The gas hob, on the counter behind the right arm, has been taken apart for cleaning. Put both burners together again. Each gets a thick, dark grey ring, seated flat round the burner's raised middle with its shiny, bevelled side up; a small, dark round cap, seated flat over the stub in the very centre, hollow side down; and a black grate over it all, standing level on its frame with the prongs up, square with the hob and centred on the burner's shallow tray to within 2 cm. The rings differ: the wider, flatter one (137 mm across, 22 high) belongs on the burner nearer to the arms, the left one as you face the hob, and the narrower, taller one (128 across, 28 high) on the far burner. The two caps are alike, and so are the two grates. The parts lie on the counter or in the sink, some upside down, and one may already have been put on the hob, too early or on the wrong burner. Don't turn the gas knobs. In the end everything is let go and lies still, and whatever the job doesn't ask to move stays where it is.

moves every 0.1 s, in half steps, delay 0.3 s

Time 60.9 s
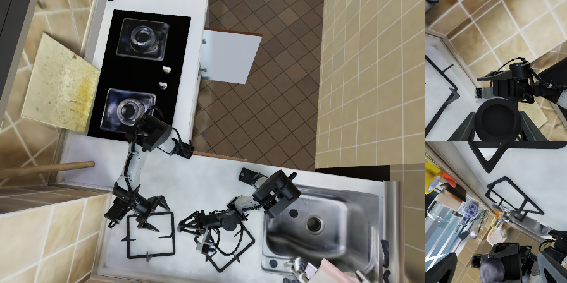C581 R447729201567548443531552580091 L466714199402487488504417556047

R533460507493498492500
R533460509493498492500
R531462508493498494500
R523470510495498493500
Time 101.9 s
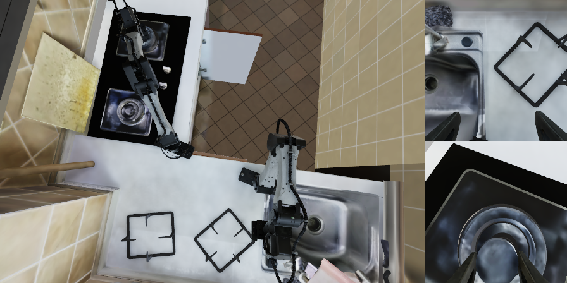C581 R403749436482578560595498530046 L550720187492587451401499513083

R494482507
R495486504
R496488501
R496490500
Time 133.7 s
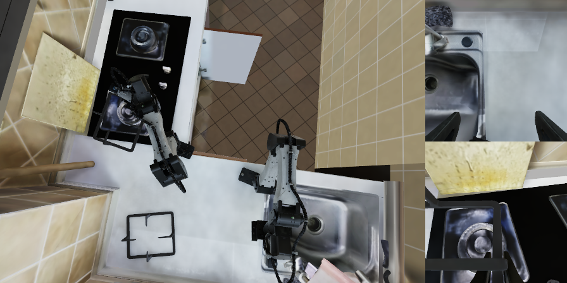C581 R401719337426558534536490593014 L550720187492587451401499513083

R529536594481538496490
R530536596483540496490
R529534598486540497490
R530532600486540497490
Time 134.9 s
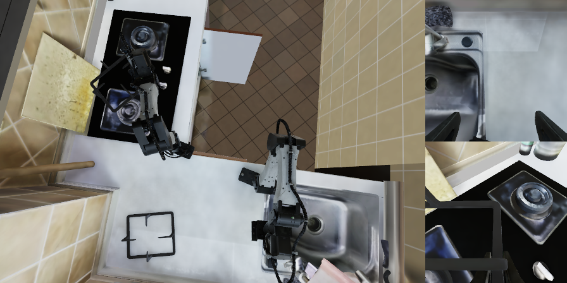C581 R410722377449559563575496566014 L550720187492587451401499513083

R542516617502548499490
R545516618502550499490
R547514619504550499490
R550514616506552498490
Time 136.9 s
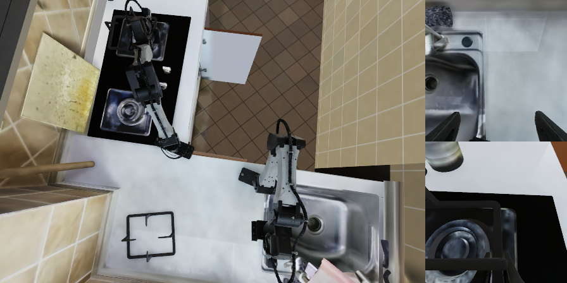C581 R425738432505559581600499495014 L550720187492587451401499513083

R536542516509518490490
R537552512507520491490
R538558509505520490490
R540558508503520490490
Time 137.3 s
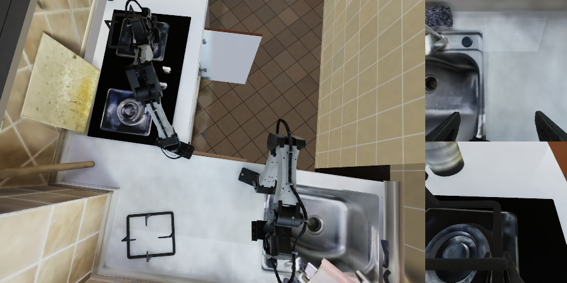C581 R425737434504556583600500494014 L550720187492587451401499513083

R537548507503518490490
R538538509505518490490
R538532509507518491490
R538530509507520491490
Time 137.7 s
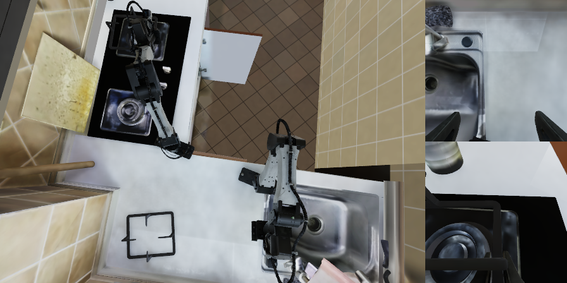C581 R425741434504556583600500494014 L550720187492587451401499513083

R538532509507520489490
R540532508505520490490
R536530505503518490490
R531520503503516492490
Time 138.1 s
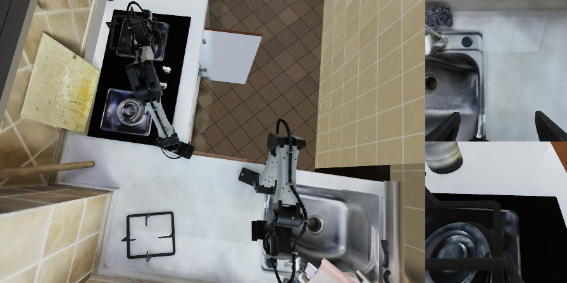C581 R425741434504556583600501494014 L550720187492587451401499513083

R525504503504512494490
R515486507507508497490
R505476509508504499490
R499476509509502501490
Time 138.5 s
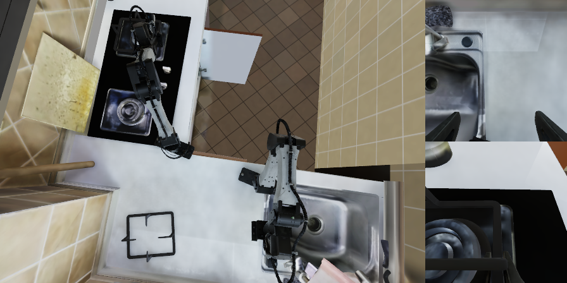C581 R428747434511557582599497489014 L550720187492587451401499513083

R495480508507500502490
R494482507505498502490
R494482507505498502490
R494484507505498502490
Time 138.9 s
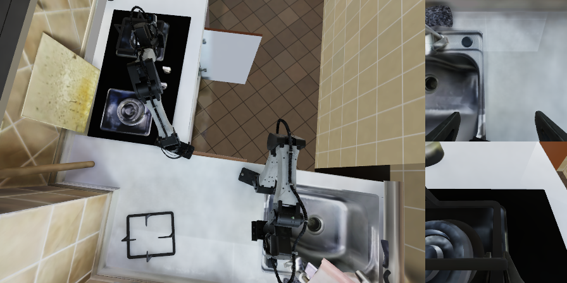C581 R430747434515556582599495486014 L550720187492587451401499513083

R494482507505498502490
R494482507505498502490
R494484507505498502490
R494484507
R496484506
R496484506
R496484506
R496484506
R496484506
R496484506
R496484506
R498486505
R498486505
R498486505
R498486505
R498486505
R498486505
R498486505
R502508506508502503490
R502528506508504505490
R501532504508504505490
R504554499504504505490
R507578491
R510596486492502501490
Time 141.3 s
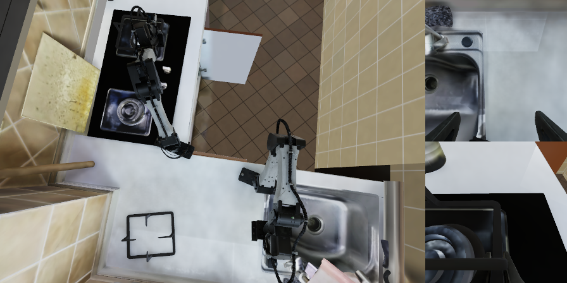C581 R430745435514552584599497485014 L550720187492587451401499513083

R510606481487502499490
R509614479484502498490
R511618479481502496490
R510616477484502498490
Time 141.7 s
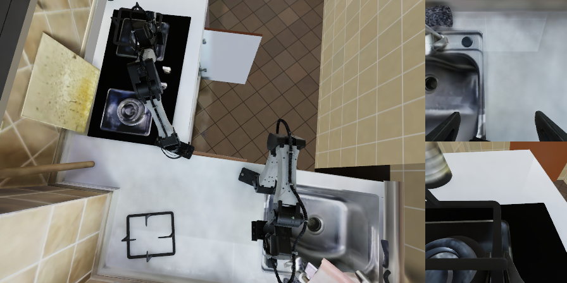C581 R429742437513546588599501485014 L550720187492587451401499513083

R511614479484502498490
R511610479484502498490
R511606479486502497490
R511598479486502497490
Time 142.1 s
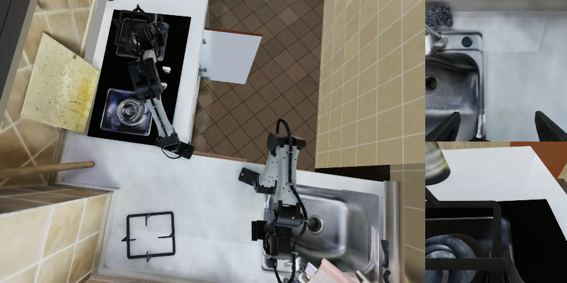C581 R429745437513547587599501485014 L550720187492587451401499513083

R511592479486502497490
R510590477486502497490
R510590477486502497490
R510590477484502498490
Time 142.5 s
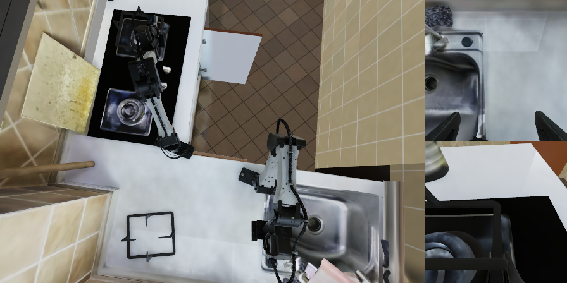C581 R429748437513547587599501485014 L550720187492587451401499513083

R511586479484502498490
R509564484488502496490
R507528491
R505510496
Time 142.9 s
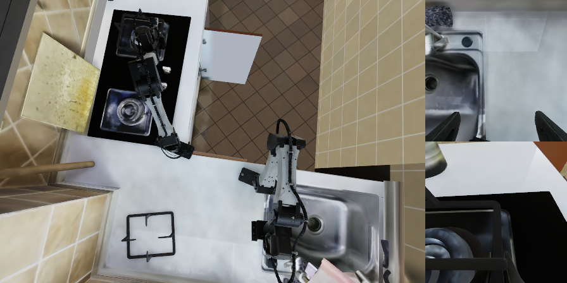C581 R430753436513549586599501484014 L550720187492587451401499513083

R505514496
R505520496
R505520496
R505520496
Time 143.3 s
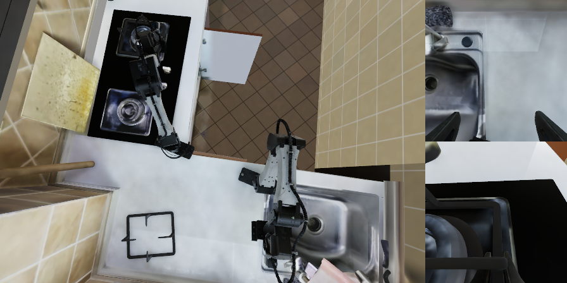C581 R430758435514551585599500484014 L550720187492587451401499513083

R505520496
R506522493
R506522493495500498490
R504522494493500498490
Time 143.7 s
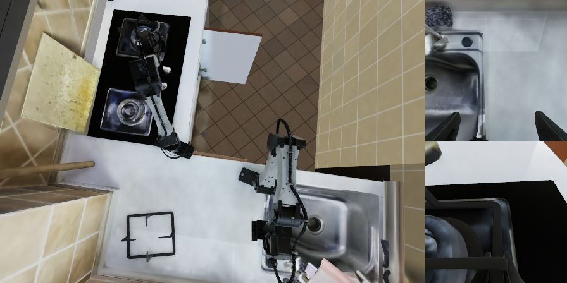C581 R430757435514550585599500484014 L550720187492587451401499513083

R503522492493500498490
R503522492493500498490
R503522492493500498490
R503520492493500498490
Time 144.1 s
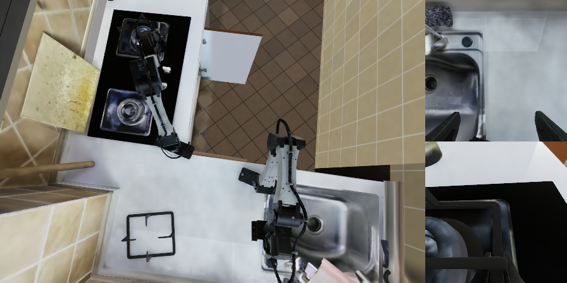C581 R430757436514549586599501484014 L550720187492587451401499513083

R503520492493500498490
R503518492493500498490
R503518492493500498490
R503518492493500498490
R503516492493500498490
R503516492493500498490
R503516492493500498490
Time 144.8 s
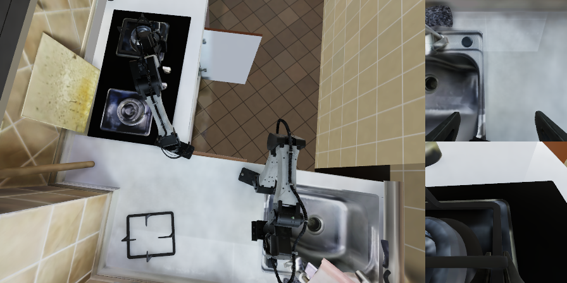C581 R430758436514549586599501484014 L550720187492587451401499513083

R503514492493500498490
R502514493493500498490
R502514493493500498490
R502514493493500498490
R502512493
R502512493
R502512493
R502512493
R502512493495500498514
R502512493495500498512
R502512495495500498510
R499506496497496493500
R493498498499494492500
R493496498501494491500
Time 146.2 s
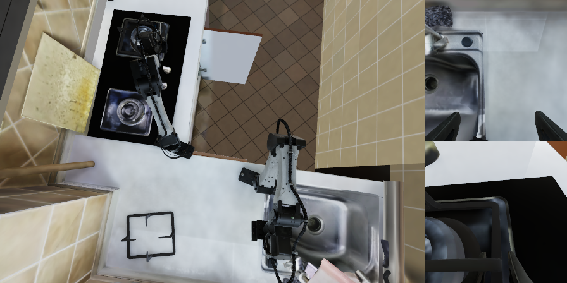C581 R431759435514551585598504482025 L550720187492587451401499513083

R489490472501496491500
R485484444500496494500
R489448431
R487418426
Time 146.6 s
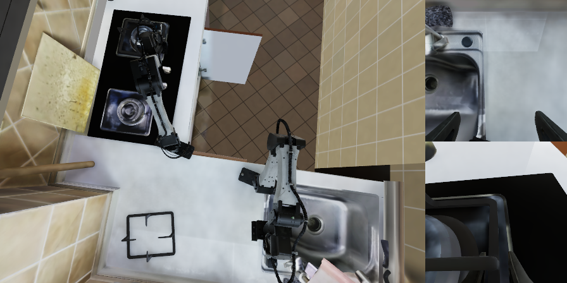C581 R431760435514552584598503482025 L550720187492587451401499513083

R488394436505500496500
R489372444509502496500
R491376442511500494500
R489394431509498490500
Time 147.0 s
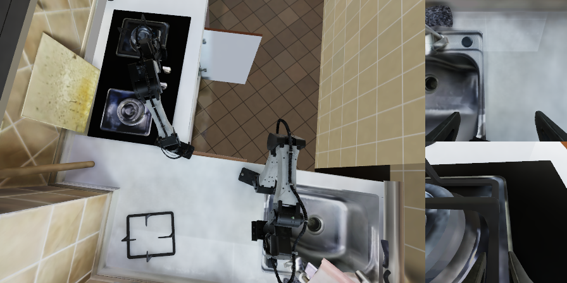C581 R430760424512556582599500486026 L550720187492587451401499513083

R491422420504496488500
R491440414501494485500
R493446413502494482500
R493446415502494482500
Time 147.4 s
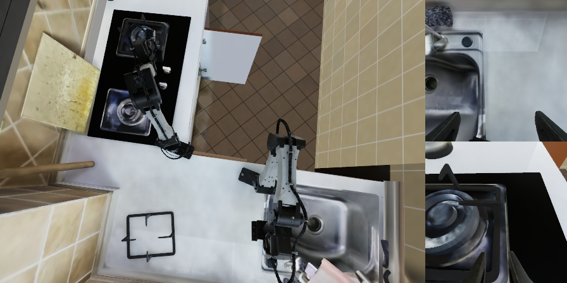C581 R428747414511555583599498488026 L550720187492587451401499513083

R493446415502492482505
R495450414502492482505
R497454413500492483500
R498460411500492483500
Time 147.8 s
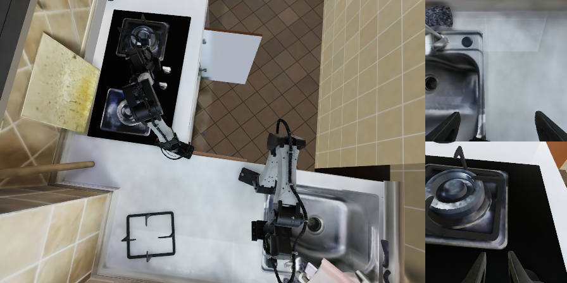C581 R425745401510558581599492493026 L550720187492587451401499513083

R498462411498492484500
R500464410495492482500
R502466409495492482500
R506470408494492483500
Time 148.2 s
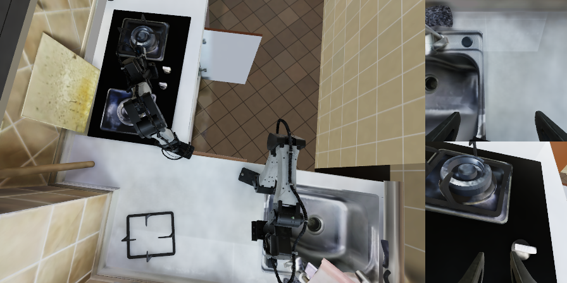C581 R422742386508561579599485502030 L550720187492587451401499513083

R509476405491492482500
R509478405491492482500
R508482403492492484500
R512484401490494485500
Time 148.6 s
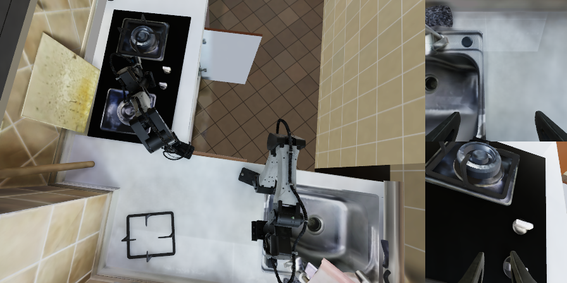C581 R420739372505564577597479511030 L550720187492587451401499513083

R514486403491494486505
R517488404491494488505
R519490403491494488500
R521490402489494489500
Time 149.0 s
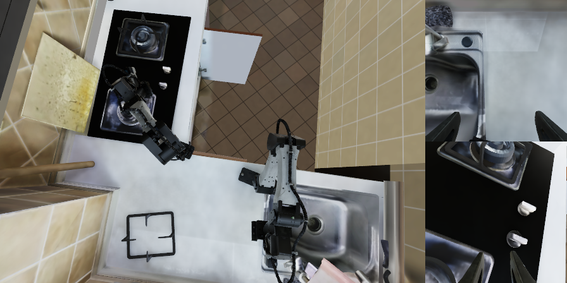C581 R417737357502569573594474522031 L550720187492587451401499513083

R521492404490492491500
R522490406492492490500
R521488409493492494500
R520488411494492496500
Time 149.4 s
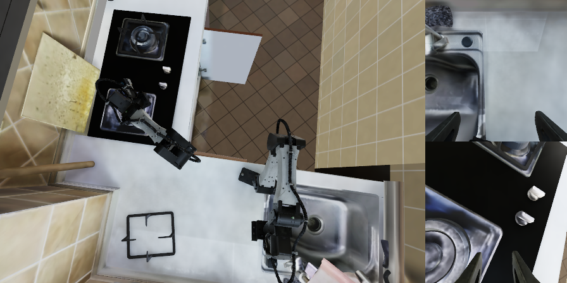C581 R414737342497574568590472534034 L550720187492587451401499513083

R519486416495492498500
R516482419496490501500
R515478422497490503500
R512474425498490507500
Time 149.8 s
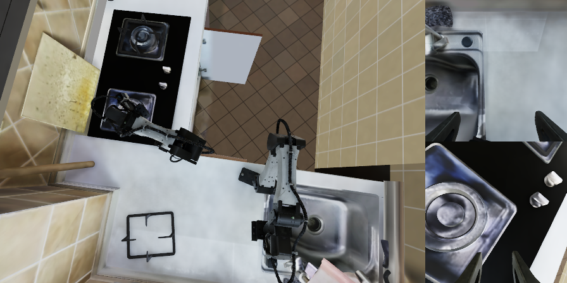C581 R413738326492579561584473547034 L550720187492587451401499513083

R512470425499490509505
R511470427500490511505
R512468431500492511500
R514470435500492511500
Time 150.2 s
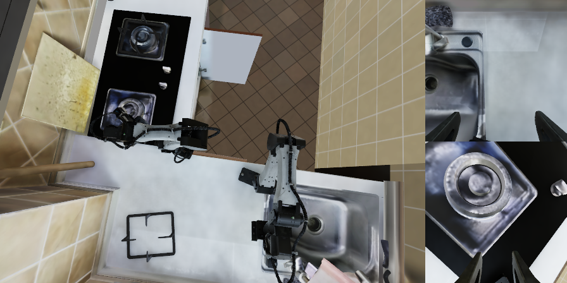C581 R411739310484583554575475561035 L550720187492587451401499513083

R512468436501492513500
R512470436501490513500
R512470436499490515500
R512470436500490517500
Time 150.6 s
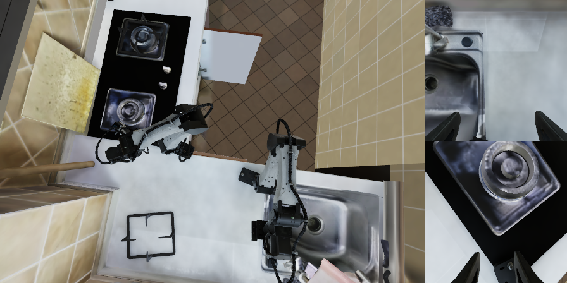C581 R410738295474585546566480573039 L550720187492587451401499513083

R514470435498490518500
R512470436498488518500
R510470436497488520500
R509470434497488520500
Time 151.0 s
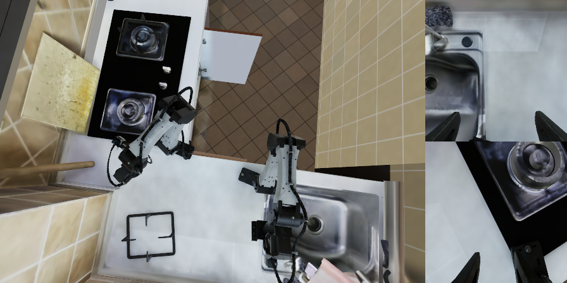C581 R411738280466585540555484582039 L550720187492587451401499513083

R509470433497486520500
R506472431498484522500
R505472430496484523500
R503472424495482526500
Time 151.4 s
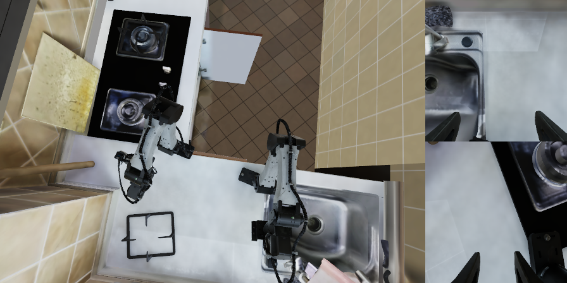C581 R414738266458584534545487588039 L550720187492587451401499513083

R500474416493482526500
R501474412491480527500
R500474410489480528500
R502474409489478528500
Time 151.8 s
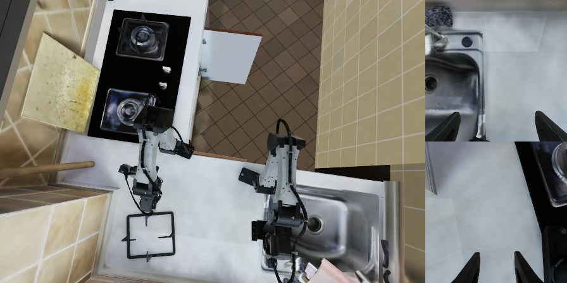C581 R418738253450582529535488593039 L550720187492587451401499513083

R501472408490478530500
R502472405490478530500
R502472403491478531500
R502470403489478534500
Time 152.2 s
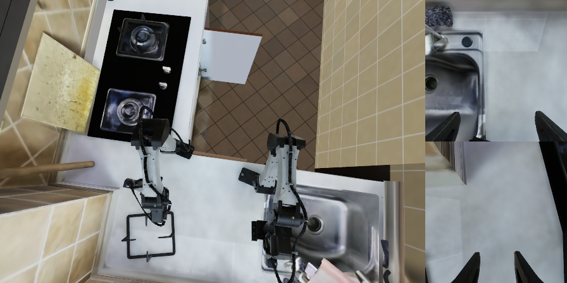C581 R420739240442578522524491597039 L550720187492587451401499513083

R504468404492476535500
R506466404492476535500
R506468404493476537500
R506470404493476539500
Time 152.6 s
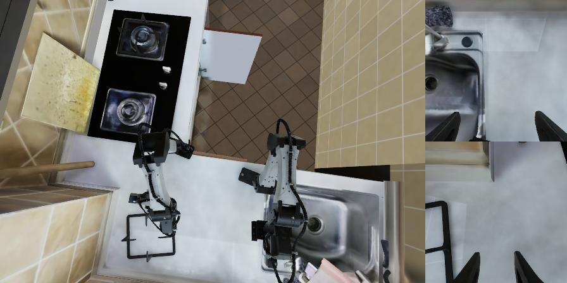C581 R423740225433573514514494599039 L550720187492587451401499513083

R502470433493482533500
R503474439494482530500
R500474444494484530500
R502478437494484530500
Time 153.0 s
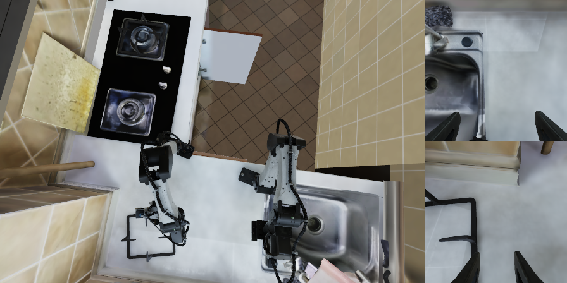C581 R426740213425566507505495600039 L550720187492587451401499513083

R501478452497486525500
R499482468495488521500
R498484477496490517500
R497490482498492516500
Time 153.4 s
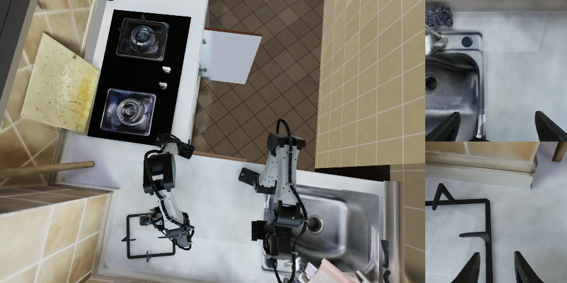C581 R427743204419558501499496600039 L550720187492587451401499513083

R497496486499492515500
R498496490501492515500
R497494493501492515500
R496496495504492516500
